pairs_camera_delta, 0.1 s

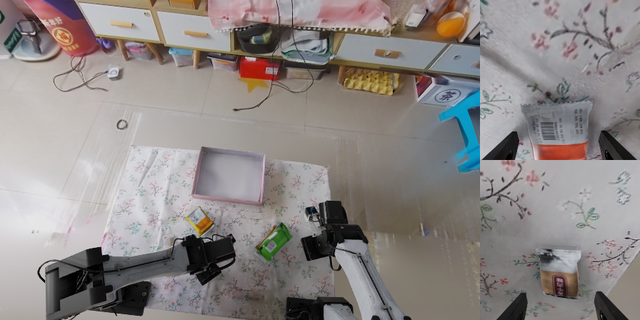R 244 281 842, -1 41 91, 97 -20 10, 64. L -116 329 847, -2 41 91, 56 76 -33, 75. Camera 920, 2 -41 -91

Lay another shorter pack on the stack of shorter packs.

R: position x=+0 y=+0 z=+0 grip=+1 | L: position x=+1 y=-2 z=-4 rotation rx=+0.0 ry=+0.4 rz=-0.2 grip=-28
